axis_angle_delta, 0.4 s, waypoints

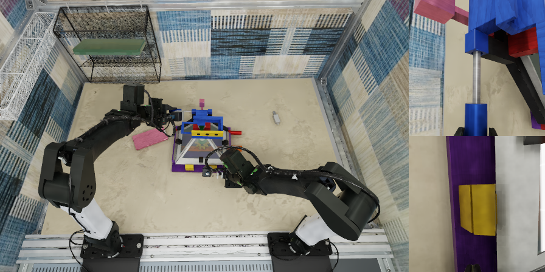R 259 -80 33, 50 29 -82, 86 -7 50, 0. L 442 112 166, 50 -65 -57, -72 5 -69, 16. Camera -102 -11 898, 51 1 -86, -1 -100 -2

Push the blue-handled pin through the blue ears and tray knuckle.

right position: 0.5 0.3 -1.1; rotation: 0.47 -0.84 -0.26 2.8
left position: 0.0 0.1 -0.1; rotation: -0.69 0.30 0.65 0.3; gripper: 0.0
